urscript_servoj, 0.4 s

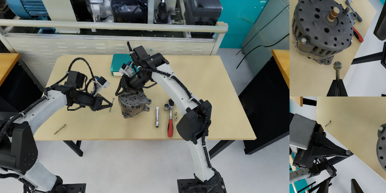R joints 32 127 134 -75 -42 22, 357 42 233, -12 71 -69, 26 -65 -72, 31. L joints -13 99 74 -39 49 18, 347 97 165, 10 -80 -59, -71 -47 52, 3. Camera -82 -37 844, 57 -4 -82, -4 -100 2
servoj([0.5526, 2.2175, 2.3414, -1.3168, -0.7309, 0.3823]) # right
rq_move(171) # right
servoj([-0.2264, 1.7267, 1.2861, -0.6888, 0.8630, 0.3135]) # left
rq_move(248) # left

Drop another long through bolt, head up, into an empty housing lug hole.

servoj([0.5981, 2.2242, 2.2582, -1.1621, -0.6732, 0.3485]) # right
rq_move(169) # right
servoj([-0.2175, 1.7123, 1.3040, -0.7226, 0.9307, 0.3624]) # left
rq_move(255) # left
